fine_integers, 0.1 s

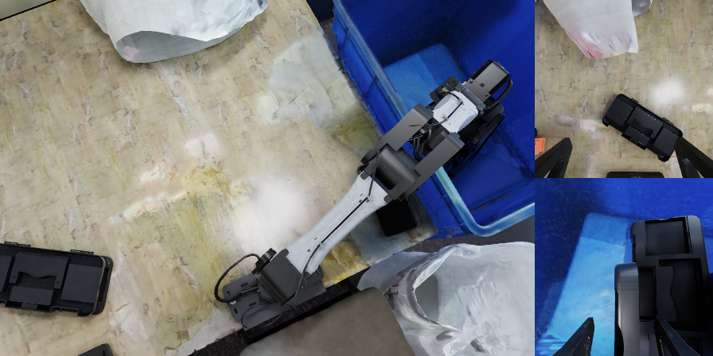R 209 -808 -57, 30 -49 -82, -94 -28 -18, 56. L 268 261 309, 46 0 -89, 1 -100 0, 95. Camera -5 -204 858, 24 -11 -96, -42 -91 0
20855,-80782,-5723,22059,-17476,8369,5641,26817,26134,30938,30525,82,7415,9460

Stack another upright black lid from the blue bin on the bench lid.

20844,-80915,-5503,22018,-17456,8419,5600,26815,26135,30944,30524,83,7418,9460
